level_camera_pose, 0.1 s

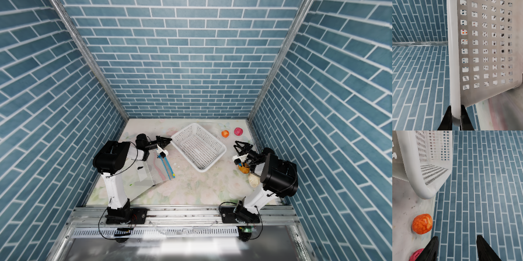R 267 657 428, -70 3 72, -4 -100 0, 45. L -178 695 485, 93 7 37, -6 100 -3, 10. Camera 801, 0 77 64, 100 -1 0
R567664357430503572496400500045 L456674371593507537494600497010

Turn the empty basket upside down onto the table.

R566665356430503572496400501044 L453674374590507542493600499000
